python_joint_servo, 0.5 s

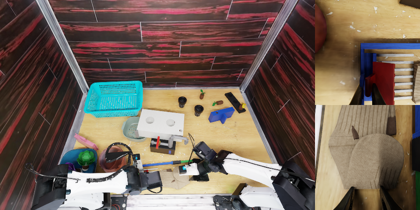R joints 42 73 28 -27 -21 -50, 128 -106 14, -5 45 -89, 100 10 0, 37. L joints -77 70 34 -50 -24 -81, 109 145 42, 41 3 -91, 9 -100 1, 17. Camera -117 52 882, 63 0 -78, -1 -100 -1
right.servo_j([0.725, 1.282, 0.484, -0.478, -0.375, -0.872])
right.gripper.move(0.037)
left.servo_j([-1.339, 1.215, 0.598, -0.878, -0.417, -1.418])
left.gripper.move(0.017)

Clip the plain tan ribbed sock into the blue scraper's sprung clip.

right.servo_j([0.726, 1.281, 0.481, -0.472, -0.378, -0.873])
right.gripper.move(0.038)
left.servo_j([-1.340, 1.215, 0.594, -0.882, -0.418, -1.410])
left.gripper.move(0.000)
